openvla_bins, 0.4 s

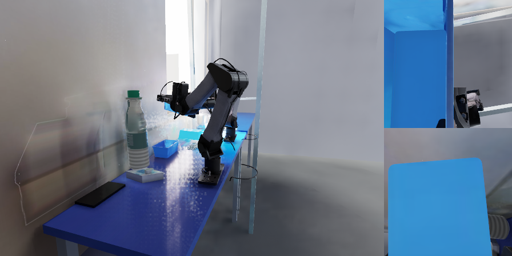R -53 -123 1184, -91 9 -40, -4 95 31, 92. L -48 -153 1134, 10 -28 95, 12 -95 -29, 3. Camera 350, 0 -98 -19

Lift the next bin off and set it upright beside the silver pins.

141 125 141 133 129 122 255 124 130 122 127 129 128 0
